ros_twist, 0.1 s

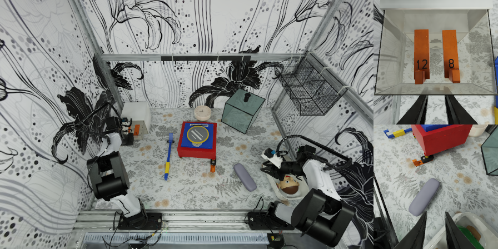R 214 -302 134, 38 56 -74, 83 -56 0, 36. L 389 423 120, 51 1 -86, 3 -100 0, 27. Camera -137 80 901, 63 1 -77, 0 -100 -1

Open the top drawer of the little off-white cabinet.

right_twist: {linear: {x: 0.001, y: 0.006, z: 0.010}, angular: {x: 0.04, y: -0.02, z: 0.01}}
right_gripper: {position: 0.035}
left_twist: {linear: {x: -0.002, y: -0.006, z: 0.000}, angular: {x: 0.00, y: 0.00, z: 0.00}}
left_gripper: {position: 0.017}
